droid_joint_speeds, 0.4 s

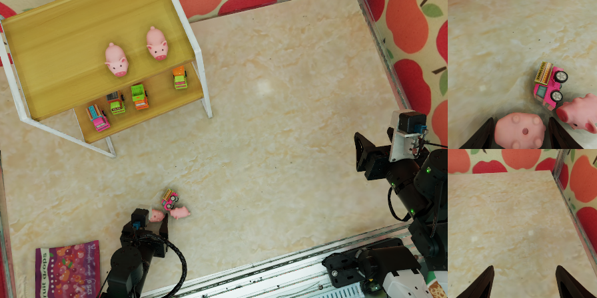R joints -9 46 33 -23 0 -1, 279 -346 182, 81 -13 -57, -15 -99 1, 70. L joints -28 76 5 32 -3 -3, 249 181 18, 71 -31 -63, -41 -91 0, 60. Camera 235 -2 769, 18 -5 -98, -27 -96 0

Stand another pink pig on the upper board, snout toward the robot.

[0.00, 0.00, 0.00, 0.00, 0.00, 0.00, 0.26, 0.01, 0.01, 0.00, 0.00, 0.00, 0.00, 0.50]
